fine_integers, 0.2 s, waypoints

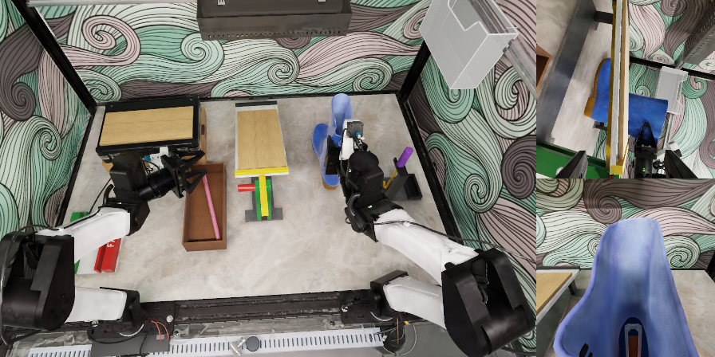R 369 -228 220, 99 1 -16, 1 -100 0, 50. L 344 130 179, 59 -78 -21, 25 -7 96, 58. Camera -124 -23 853, 52 -2 -85, -5 -100 -1
36916,-22751,22009,-23833,-112,-20294,4952,34444,12980,17908,16498,7090,3486,5787

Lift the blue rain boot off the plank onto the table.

36525,-22810,21525,-24121,-191,-20110,1503,34443,12980,17908,16498,7109,3505,5802
